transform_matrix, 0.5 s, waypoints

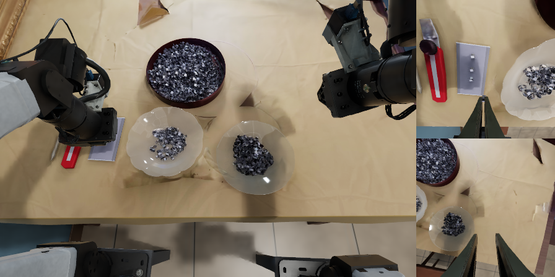R 309 -198 193, 47 8 -88, 32 -94 8, 32. L 265 245 64, 14 0 -99, 9 -100 1, 6. Camera 59 1 549, 40 3 -92, 4 -100 -2
right matrix: 0.826 0.317 0.466 0.309 0.318 -0.945 0.080 -0.198 0.466 0.083 -0.881 0.193; gripper: 0.032
left matrix: 0.986 0.095 0.138 0.265 0.095 -0.995 0.001 0.245 0.137 0.012 -0.990 0.064; gripper: 0.006

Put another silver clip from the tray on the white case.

right matrix: 0.826 0.317 0.467 0.309 0.318 -0.945 0.079 -0.198 0.467 0.083 -0.881 0.193
left matrix: 0.969 0.185 0.165 0.248 0.183 -0.983 0.027 0.274 0.167 0.004 -0.986 0.045; gripper: 0.005
